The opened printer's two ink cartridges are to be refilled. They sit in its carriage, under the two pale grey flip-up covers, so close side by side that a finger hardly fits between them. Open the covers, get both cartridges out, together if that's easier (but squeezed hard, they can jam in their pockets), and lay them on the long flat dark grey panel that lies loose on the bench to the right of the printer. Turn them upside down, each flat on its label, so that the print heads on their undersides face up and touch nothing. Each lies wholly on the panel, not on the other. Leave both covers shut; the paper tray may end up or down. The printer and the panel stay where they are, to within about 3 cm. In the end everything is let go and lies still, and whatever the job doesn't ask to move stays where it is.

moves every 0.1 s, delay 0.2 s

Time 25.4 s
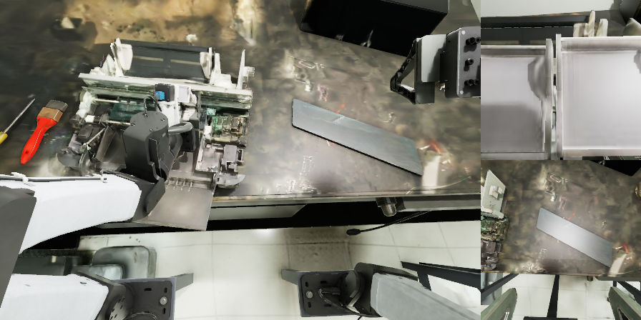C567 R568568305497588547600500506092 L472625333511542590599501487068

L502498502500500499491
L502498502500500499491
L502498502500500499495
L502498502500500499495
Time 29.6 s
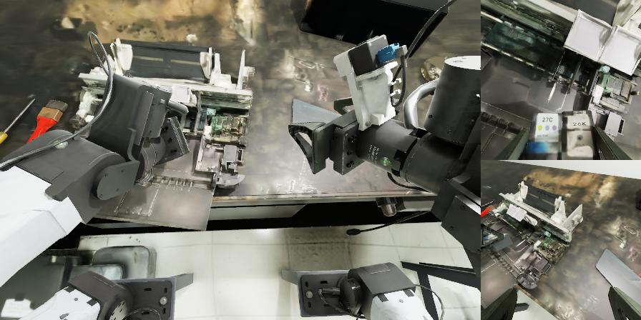C567 R529584301446549569582511557092 L466611308495583556593484532064

R452532486505482511500 L498486502488480484500
R456530486505484510500 L499487502488480484500
R461528486504485508500 L499488503488480484500
R468525486502487506500 L500489502488481485500
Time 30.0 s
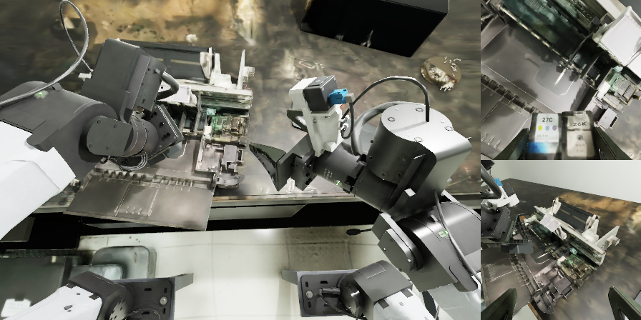C567 R514590299427528562567510574092 L465609305495593537582482554064

R472521486502489506500 L500489502487481485500
R474519486503490505500 L500489501488482485500
R475518486503490505500 L500490502488482485500
R476519487503490504500 L500491501488483485500
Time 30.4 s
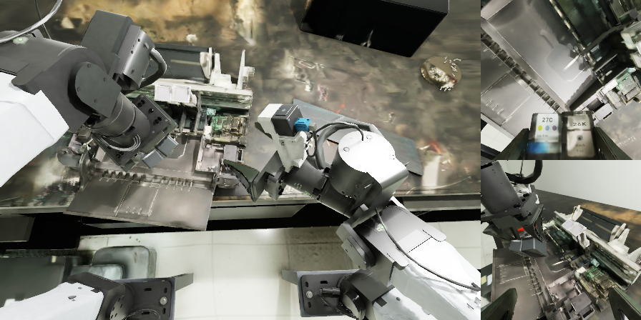C567 R503596296418518554556508582092 L464607303501598518568486572064

R476520487503490504500 L500492501487483485500
R476520486503490504500 L500492500488483486500
R476520486502490503500 L501492501488484486500
R472514490503490504500 L502492501489485487500
